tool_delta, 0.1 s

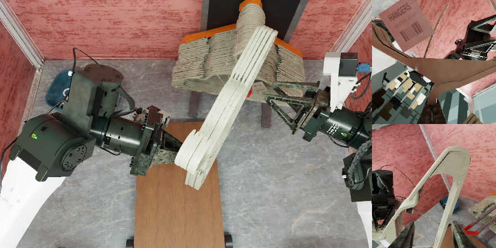R 167 446 288, -86 -1 50, 45 43 78, 50. L 8 473 178, 94 29 -18, 34 -78 53, 4. Camera 913, 1 89 45, 100 -1 0

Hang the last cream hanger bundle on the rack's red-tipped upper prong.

R500500500500500500499 L480522490492500514496
